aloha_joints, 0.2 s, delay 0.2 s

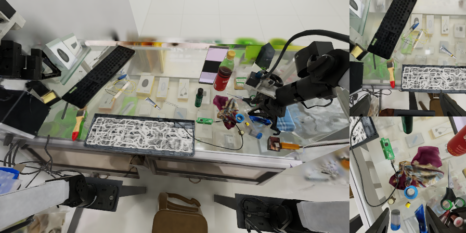R joints -1 96 72 -59 -27 -67, 326 -237 117, 13 46 -88, 93 -36 -5, 48. L joints 14 77 99 -85 5 12, 269 361 308, 47 3 -88, 2 -100 -2, 92. Camera 50 -9 555, 45 8 -89, 10 -99 -4
[0.238, 1.337, 1.724, -1.482, 0.094, 0.204, 1.00, -0.023, 1.673, 1.260, -1.026, -0.477, -1.172, 0.52]

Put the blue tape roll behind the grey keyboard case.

[0.238, 1.337, 1.724, -1.482, 0.094, 0.204, 1.00, -0.061, 1.744, 1.169, -0.899, -0.531, -1.326, 0.53]
